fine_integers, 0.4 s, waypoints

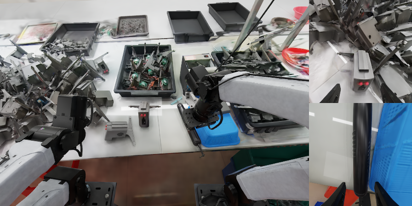R 227 -141 66, 12 5 -99, 30 -95 -1, 46. L 215 311 103, 57 56 -60, 76 -64 12, 63. Camera -73 -6 569, 63 2 -78, 2 -100 -1
22712,-14126,6556,-30689,-4698,-1973,4626,21469,31085,10330,-23085,-11609,-12349,6336

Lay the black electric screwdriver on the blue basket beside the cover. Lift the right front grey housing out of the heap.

24579,-13474,7319,-30545,-4183,-3352,4586,23123,31516,10918,-22520,-11983,-13502,6378
